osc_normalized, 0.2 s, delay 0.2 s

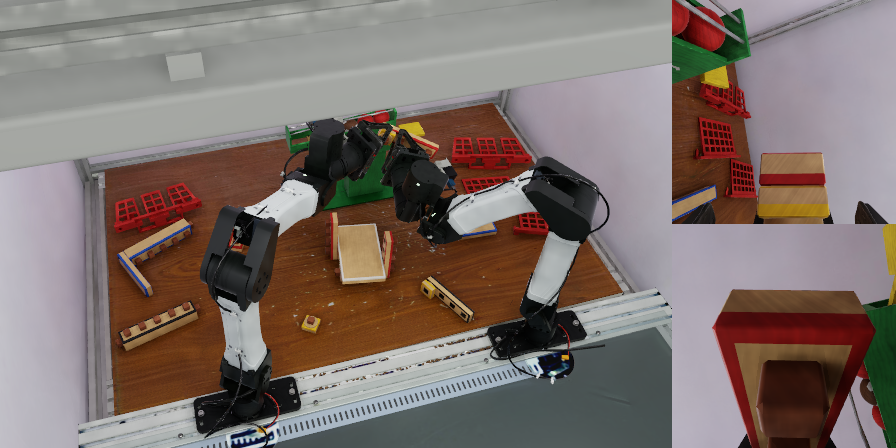R 361 -105 287, 97 -22 12, 17 27 -95, 31. L 361 -59 296, 53 -83 -16, -18 -30 94, 70. Camera -598 311 1164, 65 -19 -74, -27 -96 1

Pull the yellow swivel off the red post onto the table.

[0.000, 0.000, 0.000, 0.000, 0.000, 0.000, 1.00, 0.000, 0.000, 0.000, 0.000, 0.000, 0.000, -0.57]
